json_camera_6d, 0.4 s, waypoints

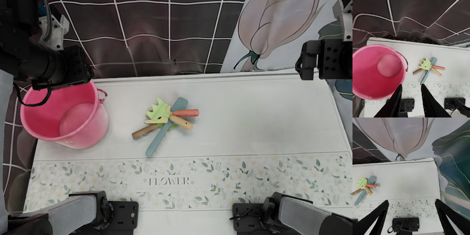R 296 -103 462, 4 -9 99, 100 2 -4, 95. L -206 -91 504, 13 -2 99, 98 -16 -13, 38. Camera 700, -4 -40 -92
{"right": {"position": [0.296, -0.103, 0.462], "rotation": [0.013, -0.996, -0.093, 0.999, 0.016, -0.040], "gripper": 0.095}, "left": {"position": [-0.206, -0.091, 0.504], "rotation": [-0.162, -0.987, 0.005, 0.978, -0.161, -0.134], "gripper": 0.038}}

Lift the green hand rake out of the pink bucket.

{"right": {"position": [0.296, -0.103, 0.462], "rotation": [0.013, -0.996, -0.093, 0.999, 0.016, -0.040], "gripper": 0.095}, "left": {"position": [-0.102, -0.057, 0.549], "rotation": [-0.576, -0.761, 0.300, 0.784, -0.618, -0.062], "gripper": 0.037}}
